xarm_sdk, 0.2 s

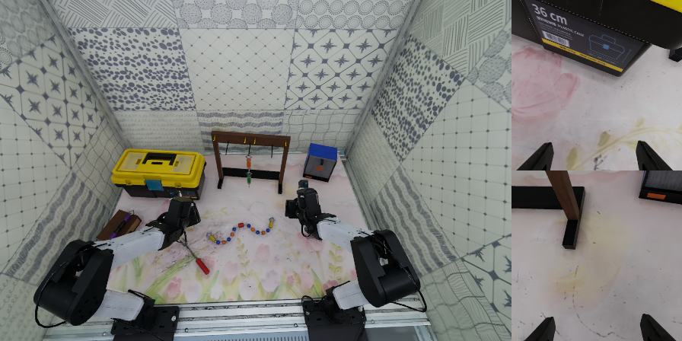R 375 -231 83, 73 4 -68, -1 -100 -8, 69. L 351 221 75, 70 7 -71, 24 -96 15, 68. Camera -97 -28 876, 64 -4 -77, -4 -100 2
right.set_servo_cartesian([374.9, -231.1, 83.4, -173.7, -46.6, -5.2])
right.set_gripper_position(670)
left.set_servo_cartesian([351.2, 221.1, 74.9, 168.3, -43.8, 22.3])
left.set_gripper_position(662)

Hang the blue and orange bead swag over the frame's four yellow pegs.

right.set_servo_cartesian([354.8, -210.3, 70.3, -175.5, -32.2, -9.6])
right.set_gripper_position(577)
left.set_servo_cartesian([320.8, 203.2, 62.6, 172.8, -30.1, 28.2])
left.set_gripper_position(575)
